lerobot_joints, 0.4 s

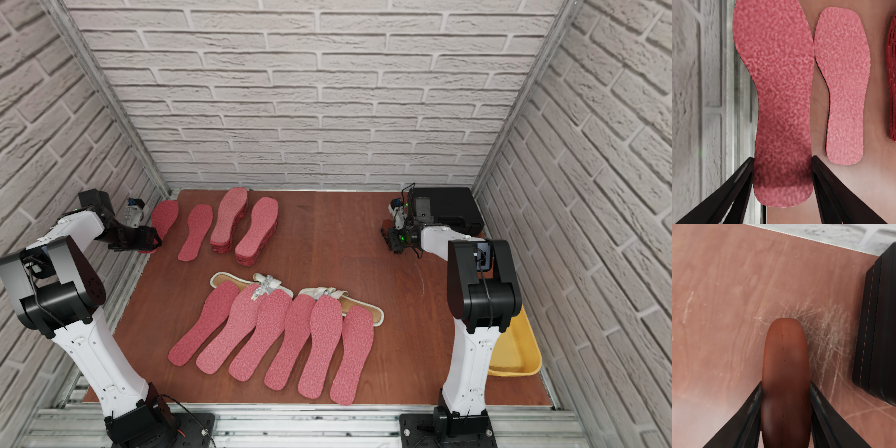R joints 3 120 78 -10 -8 -12, 517 -254 39, 58 17 -80, 30 -96 1, 43. L joints 28 125 99 -41 13 24, 466 507 63, 41 -2 -91, 1 -100 3, 56. Camera -52 -57 802, 63 -1 -78, 0 -100 1
{"right_j1.pos": 3.1, "right_j2.pos": 120.5, "right_j3.pos": 77.6, "right_j4.pos": -10.0, "right_j5.pos": -7.9, "right_j6.pos": -11.9, "right_grip.pos": 46, "left_j1.pos": 27.7, "left_j2.pos": 125.5, "left_j3.pos": 98.6, "left_j4.pos": -41.2, "left_j5.pos": 12.5, "left_j6.pos": 24.1, "left_grip.pos": 60}

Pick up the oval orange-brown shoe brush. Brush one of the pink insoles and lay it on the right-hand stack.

{"right_j1.pos": 2.2, "right_j2.pos": 118.5, "right_j3.pos": 77.4, "right_j4.pos": -11.8, "right_j5.pos": -11.9, "right_j6.pos": -15.9, "right_grip.pos": 30, "left_j1.pos": 27.8, "left_j2.pos": 122.6, "left_j3.pos": 100.6, "left_j4.pos": -41.9, "left_j5.pos": 13.1, "left_j6.pos": 23.4, "left_grip.pos": 49}
